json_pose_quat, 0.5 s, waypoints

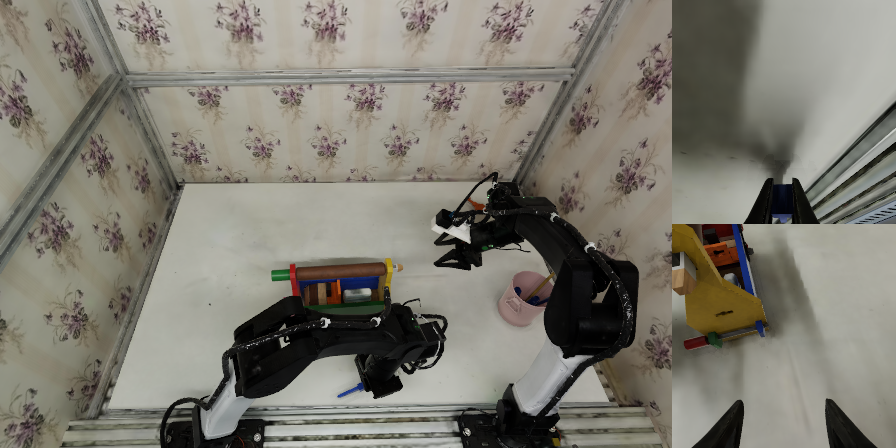R 360 -204 152, 15 70 -70, 98 -21 0, 58. L 98 -18 27, -6 20 -98, -94 -33 -1, 13. Camera -149 59 875, 64 -2 -77, -2 -100 0
{"right": {"position": [0.360, -0.204, 0.152], "rotation": [0.244, -0.716, -0.580, -0.303], "gripper": 0.058}, "left": {"position": [0.098, -0.018, 0.027], "rotation": [0.065, -0.811, 0.576, 0.085], "gripper": 0.013}}

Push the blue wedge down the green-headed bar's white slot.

{"right": {"gripper": 0.059}, "left": {"position": [0.098, -0.021, 0.045], "rotation": [0.056, -0.812, 0.577, 0.073], "gripper": 0.000}}
